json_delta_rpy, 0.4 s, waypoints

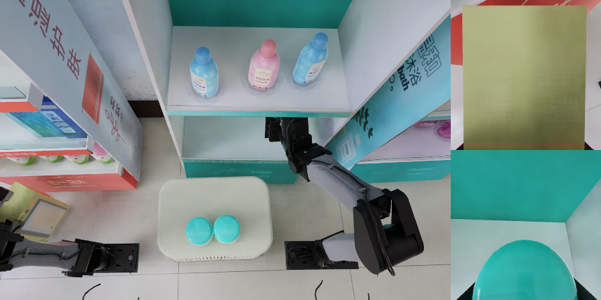R 398 -212 115, 79 2 -61, 3 -100 1, 74. L 108 579 50, 34 -18 -92, -42 -91 2, 69. Camera -11 -11 955, 34 -3 -94, -1 -100 3

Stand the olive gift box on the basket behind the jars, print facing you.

{"right": {"position": {"x": 0.2, "y": 0.1, "z": -1.8}, "rotation": {"roll": 0.1, "pitch": 0.1, "yaw": -0.1}, "grip": 0.63}, "left": {"position": {"x": 1.0, "y": 3.1, "z": -1.3}, "rotation": {"roll": 0.3, "pitch": -0.6, "yaw": -0.2}, "grip": 0.56}}
